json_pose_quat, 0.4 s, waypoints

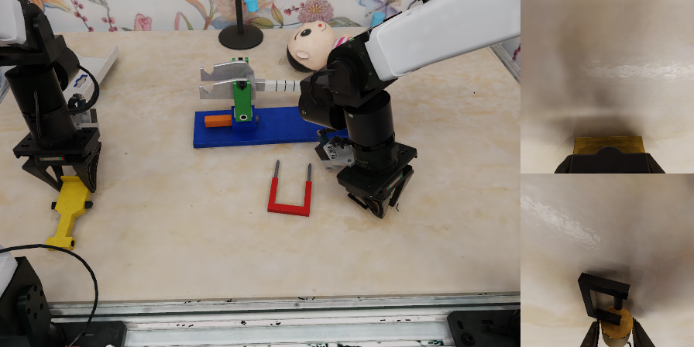R 198 -160 19, -18 -31 -93, 64 -75 13, 25. L 249 330 22, -24 0 -97, 0 -100 0, 47. Camera -111 36 481, 63 -1 -77, -2 -100 -1
{"right": {"position": [0.198, -0.160, 0.019], "rotation": [0.118, 0.926, 0.330, -0.138], "gripper": 0.025}, "left": {"position": [0.249, 0.330, 0.022], "rotation": [0.000, 0.992, -0.001, -0.123], "gripper": 0.047}}

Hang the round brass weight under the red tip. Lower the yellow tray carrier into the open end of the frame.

{"right": {"position": [0.199, -0.161, 0.036], "rotation": [0.114, 0.927, 0.332, -0.136], "gripper": 0.005}, "left": {"gripper": 0.028}}
